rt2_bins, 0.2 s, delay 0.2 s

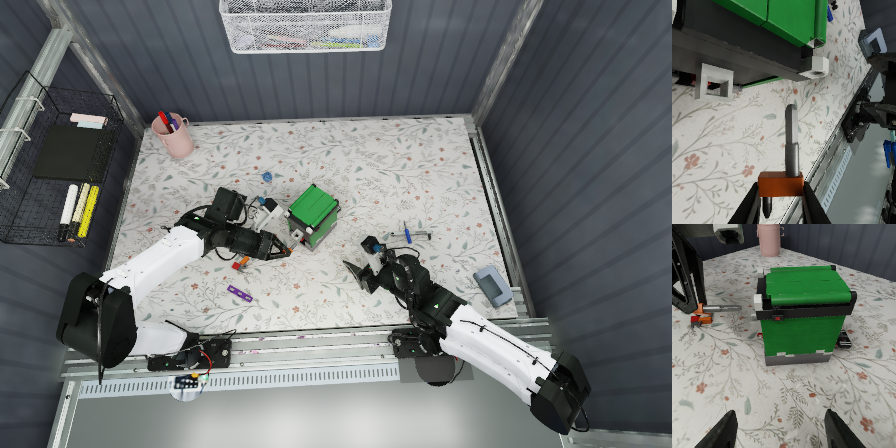R 193 -118 131, 67 65 -35, 70 -72 0, 58. L 217 62 124, -3 -76 -65, -45 -57 69, 27. Camera -146 -48 965, 46 -3 -89, -5 -100 0

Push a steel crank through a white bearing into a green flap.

0 128 128 128 128 128 128 97 128 128 128 128 127 128 209
